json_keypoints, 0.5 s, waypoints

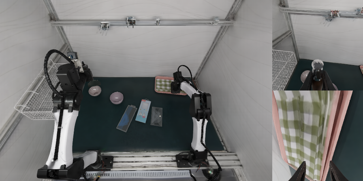R 555 -287 66, 48 -8 -87, -88 1 -48, 41. L 364 323 486, 98 10 -16, 11 -99 3, 18. Camera -125 60 886, 63 -1 -77, -1 -100 0
{"right": {"points": [497.1, -277.9, 170.8, 581.4, -287.3, 80.6, 528.2, -286.7, 51.3]}, "left": {"points": [245.9, 311.3, 505.0, 365.7, 304.4, 486.1, 361.6, 342.4, 485.0]}}

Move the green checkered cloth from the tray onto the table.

{"right": {"points": [521.7, -293.5, 162.8, 597.8, -303.7, 65.6, 542.1, -296.1, 40.7]}, "left": {"points": [247.5, 311.3, 503.2, 366.3, 313.4, 483.3, 364.1, 333.3, 482.8]}}
